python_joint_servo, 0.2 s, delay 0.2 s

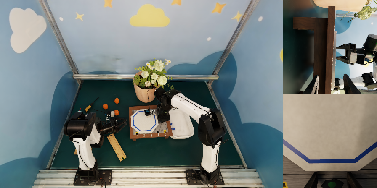R joints 32 114 94 -67 -7 -62, 322 -80 98, -1 13 -99, 100 7 0, 48. L joints 0 115 18 87 65 -83, 303 152 84, 42 -91 -8, 5 -6 100, 38. Camera -125 58 890, 64 -1 -77, 0 -100 2
right.servo_j([0.564, 1.981, 1.645, -1.161, -0.123, -1.075])
right.gripper.move(0.048)
left.servo_j([0.001, 2.008, 0.317, 1.525, 1.127, -1.444])
left.gripper.move(0.038)

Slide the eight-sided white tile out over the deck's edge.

right.servo_j([0.658, 2.063, 1.739, -1.154, -0.122, -0.987])
right.gripper.move(0.049)
left.servo_j([0.004, 2.001, 0.321, 1.517, 1.138, -1.434])
